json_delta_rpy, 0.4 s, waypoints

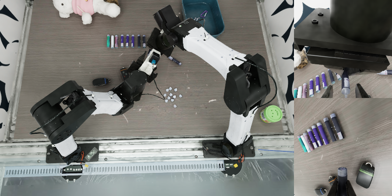R 400 -18 104, 29 38 -88, -38 -80 -47, 12. L 353 0 120, 92 -32 -20, -38 -86 -35, 33. Camera -44 26 861, 29 -2 -96, -3 -100 1

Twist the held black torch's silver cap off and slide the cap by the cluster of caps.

{"right": {"position": {"x": -0.1, "y": -0.1, "z": -0.3}, "grip": 0.00}, "left": {"position": {"x": -1.3, "y": 4.3, "z": -12.1}, "rotation": {"roll": 1.2, "pitch": 1.2, "yaw": 0.0}}}
